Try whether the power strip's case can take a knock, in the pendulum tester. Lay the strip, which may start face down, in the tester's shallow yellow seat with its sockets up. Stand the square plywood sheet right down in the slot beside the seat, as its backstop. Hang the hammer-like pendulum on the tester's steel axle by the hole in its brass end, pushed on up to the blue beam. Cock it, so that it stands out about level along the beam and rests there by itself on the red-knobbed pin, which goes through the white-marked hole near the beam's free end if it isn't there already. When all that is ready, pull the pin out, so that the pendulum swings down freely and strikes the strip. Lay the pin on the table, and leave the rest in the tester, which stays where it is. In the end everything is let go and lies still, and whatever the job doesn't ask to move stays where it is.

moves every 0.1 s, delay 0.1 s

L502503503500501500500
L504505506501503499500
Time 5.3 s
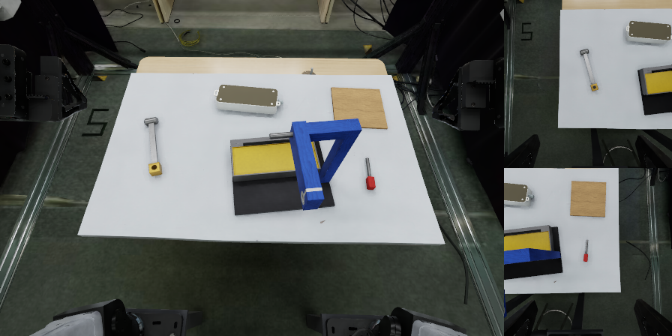C563 R571567301499589546600502499094 L434565303501587549600500497094

L509512514502507499500
L515516521504511498500
L521520528506515497500
L524520534508517496500
L522516533508516496500
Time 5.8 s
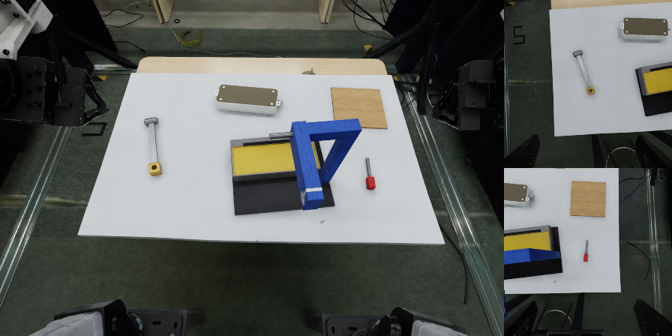C563 R571567301499589546600502499094 L437572308506587549599499488094

L523516535509517495500
L524517537509518495500
L526518536509518495500
L527519537509519495500
L528519537510520495500
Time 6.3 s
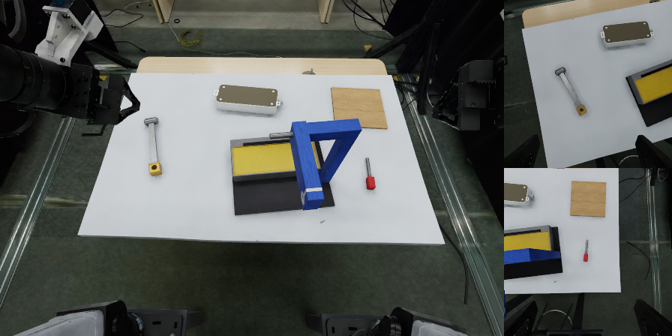C563 R571567301499589546600502499094 L444582319519584551595496470094

L526518535510519495500
L527519535510520495500
L528519536510520494500
L528518534510520494500
L529519534509520494500
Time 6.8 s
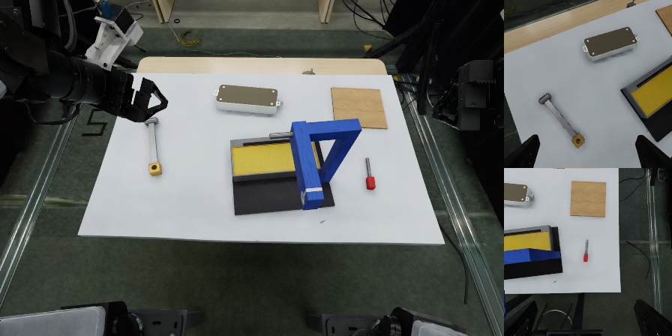C563 R571567301499589546600502499094 L451592332534579551587494451094

L529519533509520494500
L528517532509519494500
L529516533510520494500
L529513535511520494500
L529509535512520494500
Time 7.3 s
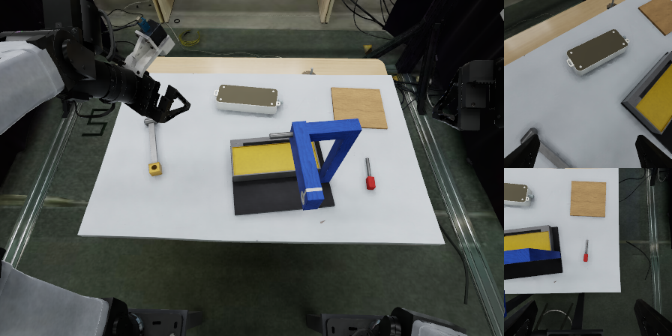C563 R571567301499589546600502499094 L459605343547575546576493435094

L529510534512520494500
L529511534512521493500
L529511532511520493500
L529513531510520493500
L530514530509521493500
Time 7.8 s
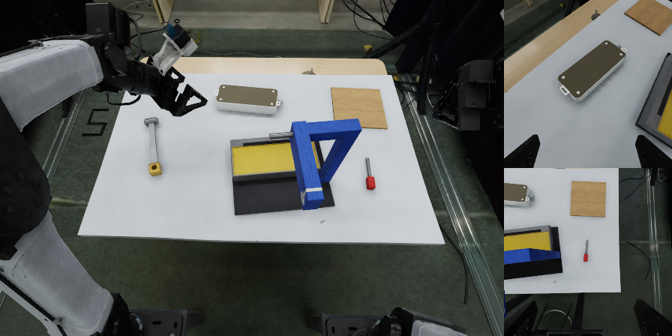C563 R571567301499589546600502499094 L467614356560569542560496420094

L529513528509520493500
L529516527508520493500
L529519523507520493500
L527518520506519493500
L524518513504517494500
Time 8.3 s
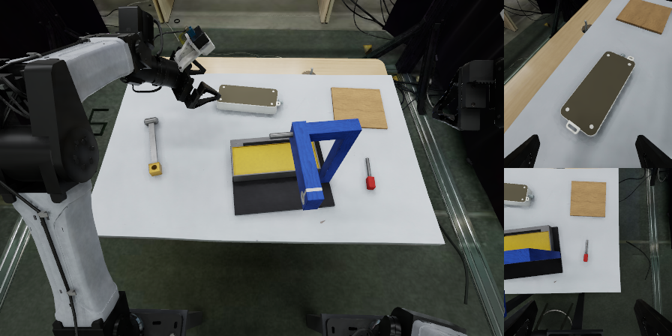C563 R571567301499589546600502499094 L475622370570562535543503410094

L521516507502514494500
L519513504501512495500
L517511502500511495500
L515510500499509495500
L513510498499508495500
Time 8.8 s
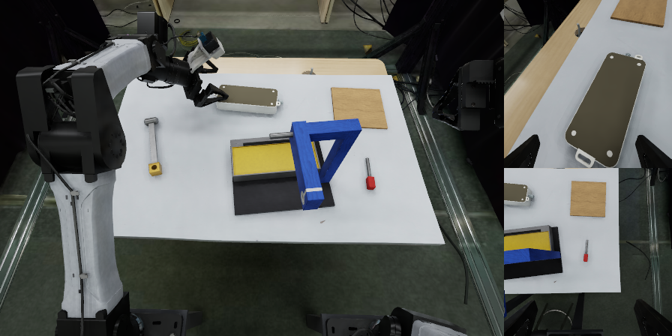C563 R571567301499589546600502499094 L480628377575559529531507405094

L512510496498507495500
L512509497498506495500
L511507497498506495500
L511507495498505496500
L510507494498504496500
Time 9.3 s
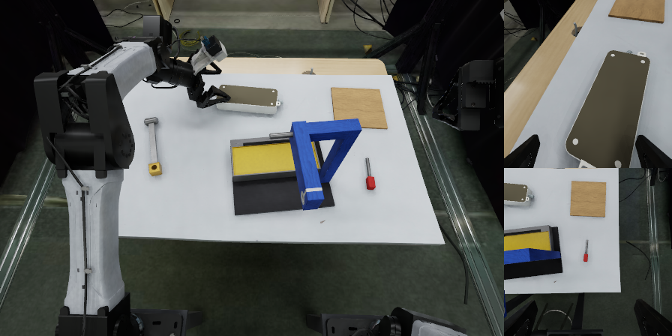C563 R571567301499589546600502499094 L481632378577558527528507404094

L509506494497504496500
L509506494497504496500
L508506494497504496500
L508505494498503496500
L508503494498503496500
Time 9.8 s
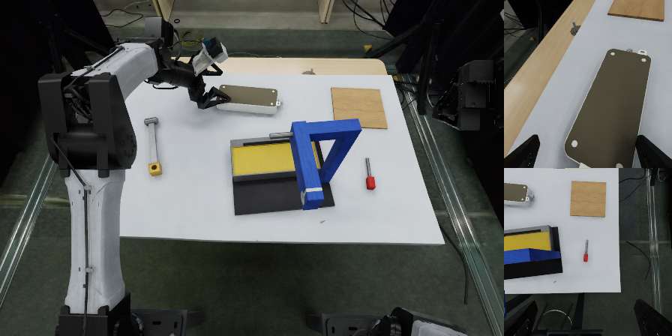C563 R571567301499589546600502499094 L481633378577558526527507404094

L508503494498503496500
L508503494498503496500
L508503494498503496500
L508503493497503496500
L508503493497503496500
L508503493497503496500
L508503493497503496500
L508503493497503496500
L508503493497503496500
L507503494497503496500
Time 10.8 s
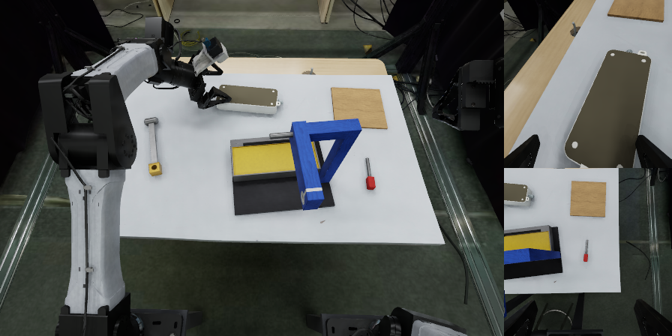C563 R571567301499589546600502499094 L482632378578557526527507404094

L505504495498502497500
L503504497
L501502499
L500502499
L500502499
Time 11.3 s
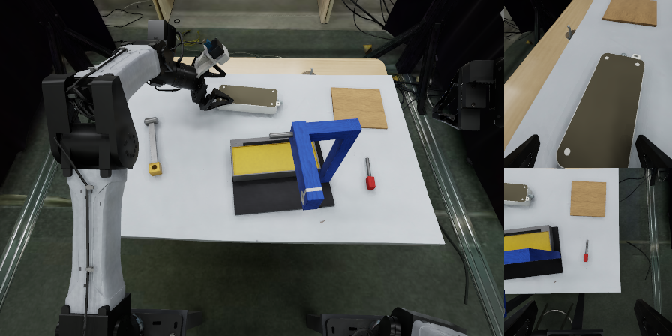C563 R571567301499589546600502499094 L483633377580556523525505403094

L500502499
L500502499
L500502499
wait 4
L500502500
L500503499499500500500
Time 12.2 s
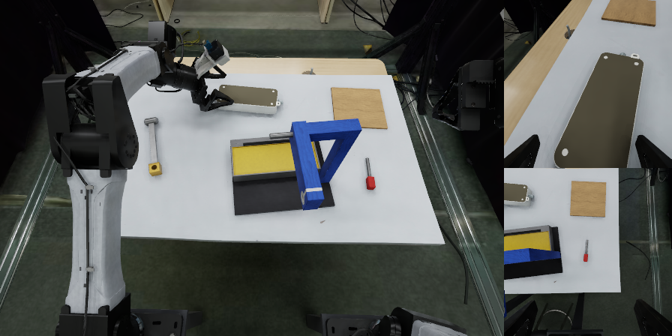C563 R571567301499589546600502499094 L484634377580555523525504403094

L500508498498500501500
L500512497497500501500
L500516495496500501500
L500519493496500501500
L500517487496500501500
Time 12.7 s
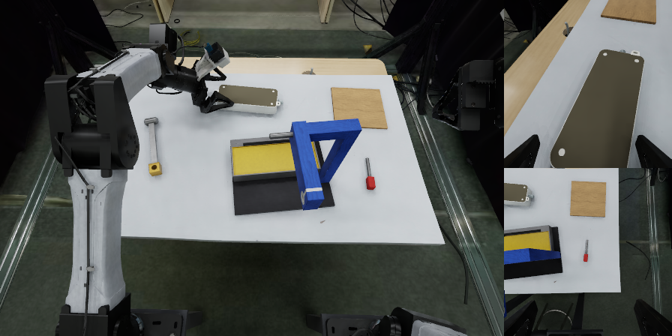C563 R571567301499589546600502499094 L484636376580556522525503403094

L499513483497500501500
L499503482
L499488485
L497488485
L497488492
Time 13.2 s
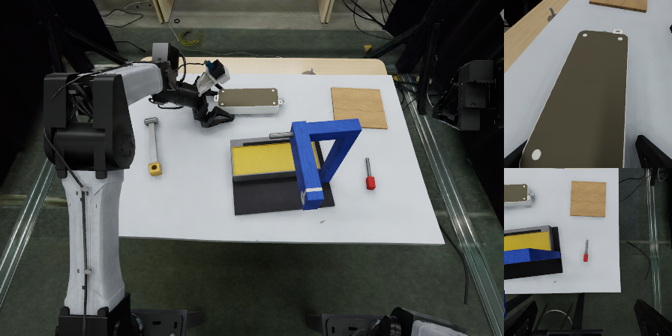C563 R571567301499589546600502499094 L484642369581556519524499403094

L497488494501499503500
L497488495501499503500
L497488492
L497487492501499503500
L497487495501499503500
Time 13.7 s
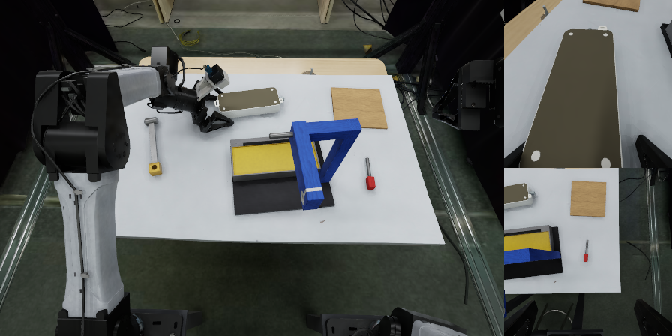C563 R571567301499589546600502499094 L484642365581556518523498403094

L497487496502499503500
L497487497502499502500
L497487497502499503500
L497487500502499503500
L497487501502498503500
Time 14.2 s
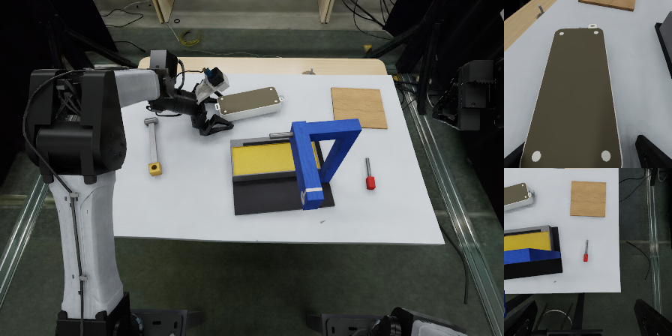C563 R571567301499589546600502499094 L484642363581556518523498403094

L497487501502498503500
L497487501502498502500
L497487502502499503500
L497487502501499503500
L497487503501499503500
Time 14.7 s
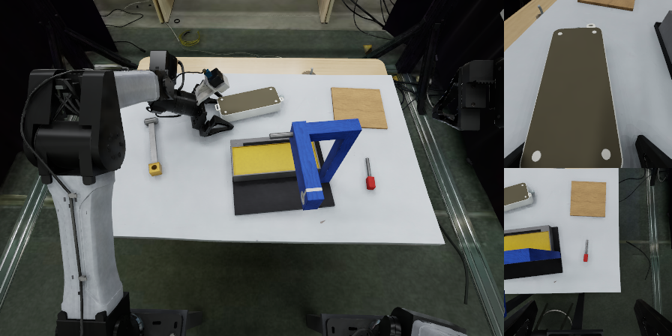C563 R571567301499589546600502499094 L484642362581556518523499403094

L497487503501498503500
L497486503502498502500
L497486503501498502500
L497487502501499503500
L497487503501499503500
L497487503501499503500
L497486503501498503500
L497486503501498502500
L497486503501498502500
L497487503501499503500
L497487502501499503500
L497487503501499503500
L497486503501498503500
L497486503501498502500
L497486503501499502500
L497487503501499503500
L497487503501499503500
L497486503501498503500
L497486503501498503500
L497486503501498502500
L497486503501499503500
L499486504501499504500
L500486505501498505500
L505485510500498507500
L510484513500498510500
L516485515499498512500
L518491514498497513500
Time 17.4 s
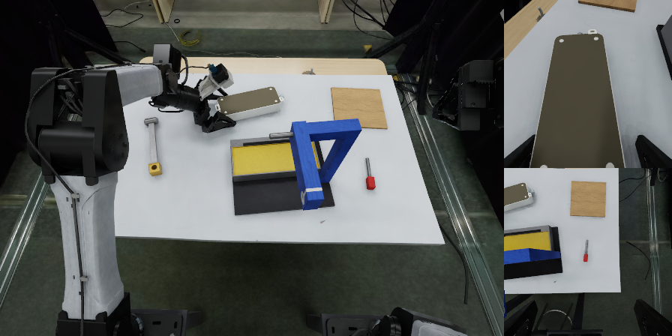C563 R571567301499589546600502499094 L486639364579559518522500403094

L517500510495497512500
L514509507494496511500
L508512504494496510500
L504511503495495509500
L503507506497496507500
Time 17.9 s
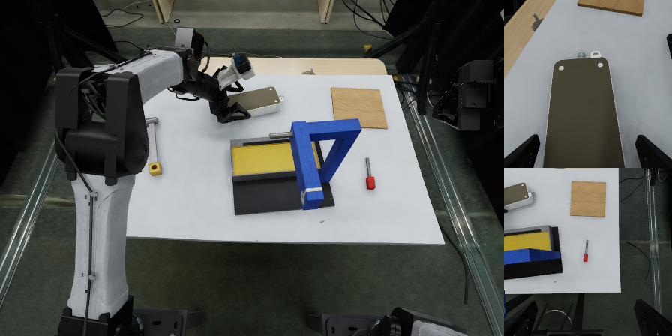C563 R571567301499589546600502499094 L496638367573566516521501402094

L503504508498496506500
L502503508499496505500
L502504506498497504500
L503504505499497504500
L502504506499497504500
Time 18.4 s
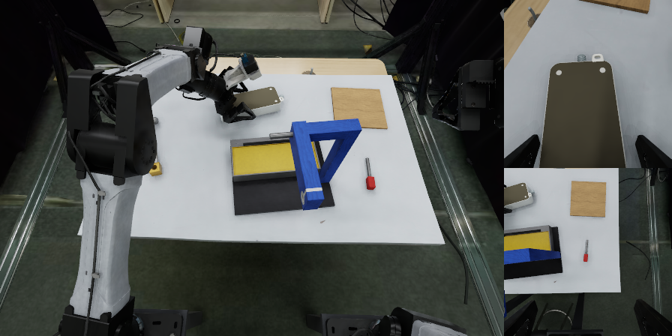C563 R571567301499589546600502499094 L498639368571569516522500402094

L500504505499497504500
L499503506500497503500
L498502506500497503500
L497501506500497503500
L497501506500497503500
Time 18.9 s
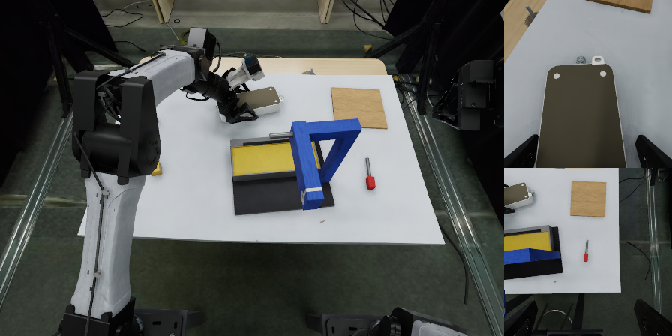C563 R571567301499589546600502499094 L500640368571569516523499403094

L497501506501498503500
L497501506501498503500
L497501506501498503500
L497500506501498503500
L497500506501498503500
L497500506501498503500
L497500506501498503500
L497500506501498503500
L498500504501498503500
L498501502
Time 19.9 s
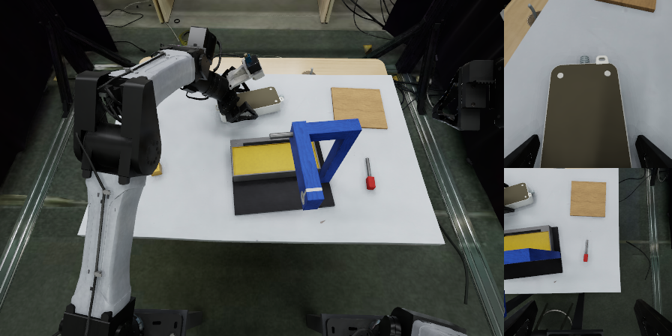C563 R571567301499589546600502499094 L499640369570570517523500403094

hold
hold
hold
hold
L500500500499500500460
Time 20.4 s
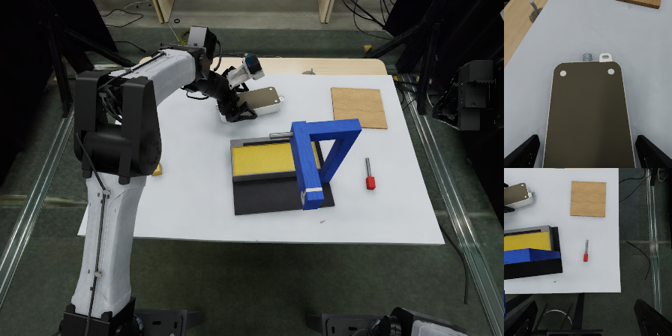C563 R571567301499589546600502499094 L499640370568571518524500403094

L500499500499500500460
L500499500500500500460
L500499500500500500460
L500500500500500500460
L500500500500500500460
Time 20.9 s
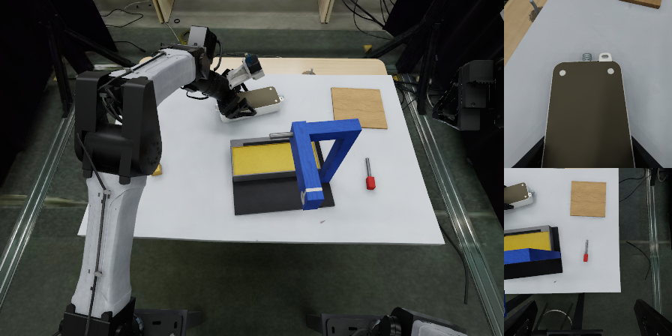C563 R571567301499589546600502499094 L499640370568571517525500403072

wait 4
R497499503501499499500 L500497499
R494499505502498498500 L500494499
R487497512505495496500 L500487497
R483496518508493494500 L499480496499500499490
R477493525512490492500 L499470493497499498490
R475490530515489491500 L498459492495498496490
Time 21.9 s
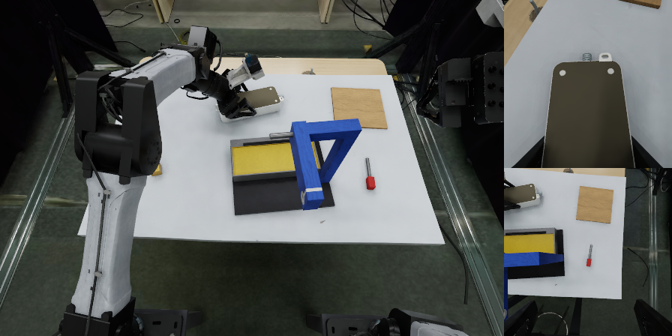C563 R566568304498587549600499507094 L499640369568571517525499403072

R483489524514493492500 L499459493496498496490
R483488526515492491500 L499451493494497493490
R480487529517491490500 L499442494493495490490
R483488524515492491500 L500443496496496489490
R482487527516490490500 L501436496494495485490
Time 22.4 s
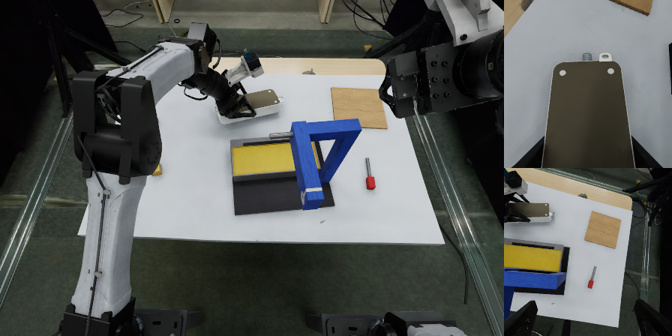C563 R555567313497580560597488522094 L499638365568573510529486405072

R481484529518489489500 L499430496491494482490
R474484533521485487500 L496424496488492480490
R472484534522484487500 L495422494487491478490
R474483534523484486500 L495426489484491477490
R474481534524484486500 L495427486483491477490
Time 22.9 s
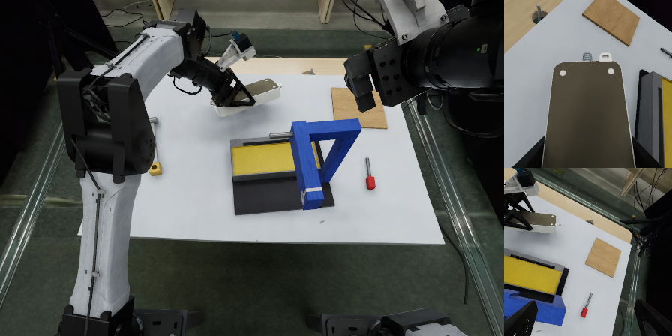C563 R545567323493569572589472536094 L497627364576565506536466413072

R474480533525483487500 L497423486483491477490
R474481532525483487500 L497419487485491477490
R483483524520488490500 L499428491491494480490
R481483523520487490500 L499429491491494480490
R479484524520486490500 L499431489489494479490
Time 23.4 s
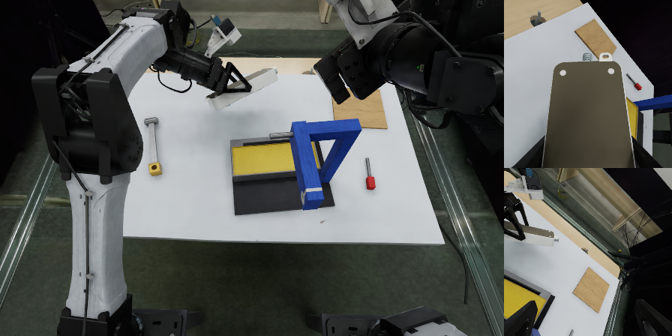C563 R536565333486553584575451543094 L495615360585553502539440430072

R475489525521483488500 L499430488486492478490
R473491525521481488500 L499427488484491477490
R473491523522480487500 L502424491485491476490
R473489521523479488500 L505423495486491476490
R474488519524479488500 L509424497486492476490
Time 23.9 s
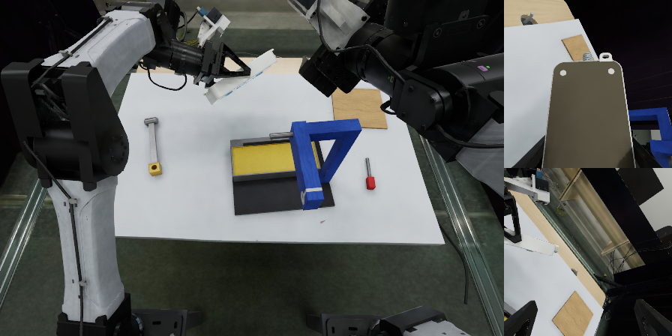C563 R528566340476539589558433546094 L496604357592539503536419453072

R475489518524479488500 L512424500487492476490
R477490516524479487500 L518424502488493476490
R480491514524480487500 L521422505489493476490
R487490510519486491500 L519430502496497481490
R487491507519486491500 L523428502498498482490
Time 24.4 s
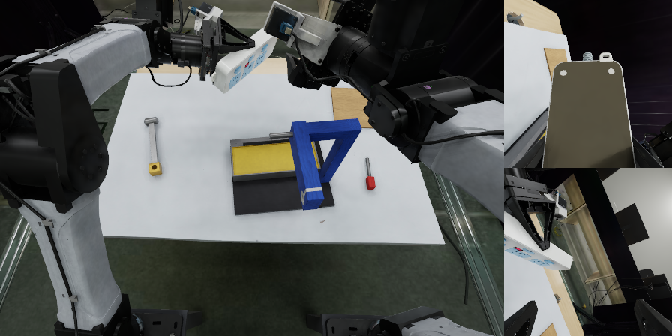C563 R520567346458524587536416541094 L500593360597522512524404485072

R488492506519485491500 L523429502498498483490
R491495506516487492500 L518435500500498486490
R491500505515487492500 L517437500502498488490
R491499503515487492500 L514443501503497490490
R491500502515488493500 L512447502504496491490
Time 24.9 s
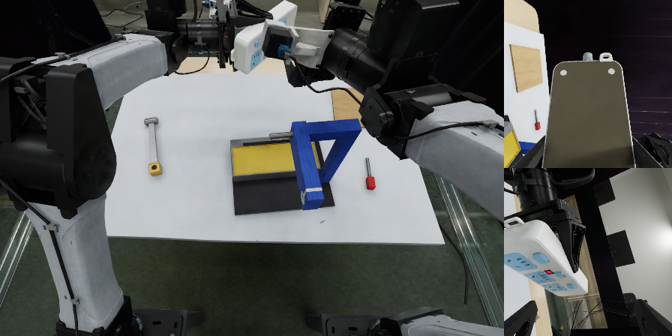C563 R516567348446514583522407530094 L509583362598510514510401501072

R494499502512491494500 L508452502507497493490
R494501501512490493500 L507455502508497493490
R495501501513489493500 L505456503509497494490
R496504501513488492500 L505458503509497494490
R495506501514487492500 L504461502510498495490
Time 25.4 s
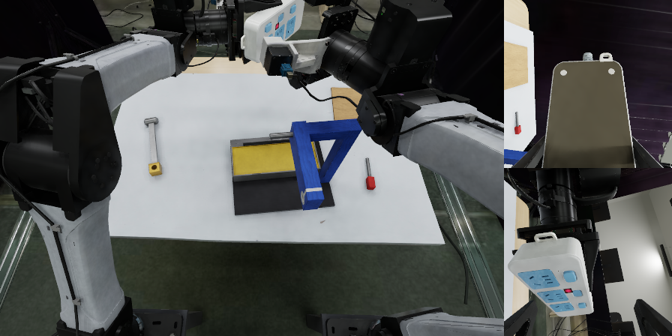C563 R514568349437508577511403520094 L513578363598506517505401509072

R494506499514487491500 L502465501511498496490
R495504498511490493500 L500469500512499497490
R496502498510492495500 L499471500512499497490
R497501498509492495500 L499471500512499497490
R499502500507494496500 L499471500512499497490
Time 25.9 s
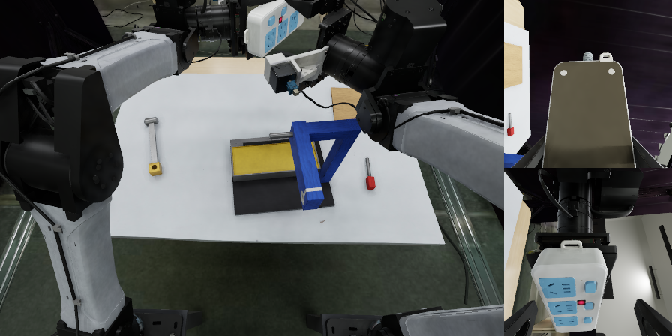C563 R512570349428505569502400509094 L514576364598505518503401511072

R500503501505496497500 L499471500512499497490
R500500501505497498500 L499471500512499497490
R500499501504498499500 L499472500513499498490
R501499502503499499500 L499472500513499498490
R502500502 L499472500513499498490
